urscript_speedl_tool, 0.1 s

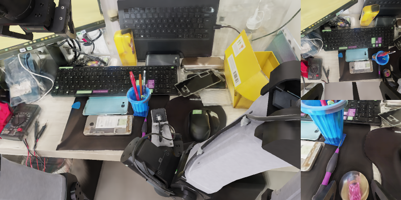R -2 511 291, -8 53 84, 99 -1 10, 56. L -219 228 379, 5 88 47, 100 -2 -8, 92. Camera 530, -4 77 64, 100 5 0

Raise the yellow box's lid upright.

speedl(in_tool([0.021, 0.011, -0.009, 0.00, 0.08, 0.06]), a=5) # right
rq_move(99) # right
speedl(in_tool([0.000, 0.000, 0.000, 0.00, 0.00, 0.00]), a=5) # left
rq_move(0) # left
